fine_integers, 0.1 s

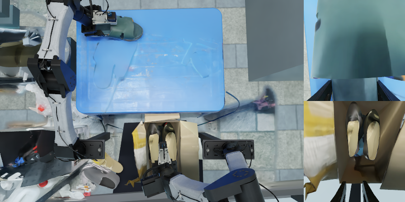R -73 -37 -58, 6 11 -99, 8 -99 -10, 27. L 515 216 24, 3 -36 -93, -100 2 -4, 67. Camera 157 -5 858, 5 1 -100, 0 -100 -1
-7292,-3696,-5755,-30308,-1244,-942,2729,51543,21608,2363,20074,-20613,4168,6748

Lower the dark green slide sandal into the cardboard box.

-7272,-3682,-5766,-30305,-1236,-949,2798,52076,21545,5812,20116,-21011,4944,2680
